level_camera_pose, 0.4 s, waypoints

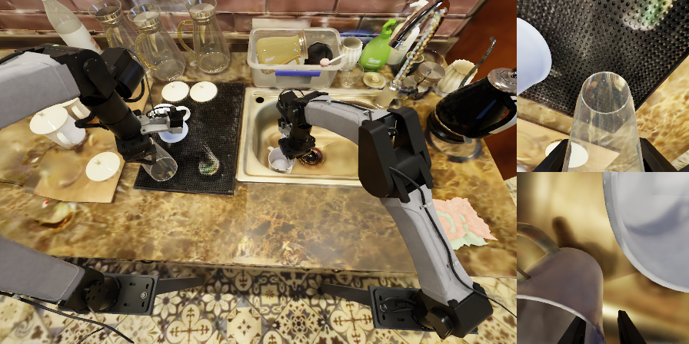R 110 655 368, -2 100 -2, 93 3 38, 31. L -288 464 282, -1 100 0, 42 1 -91, 63. Camera 734, -2 90 43, 100 2 0
R528664342498600498593503538031 L428616320499600500542501409063

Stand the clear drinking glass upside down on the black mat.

R527663343496600499593504538032 L428617322498600502543503410022
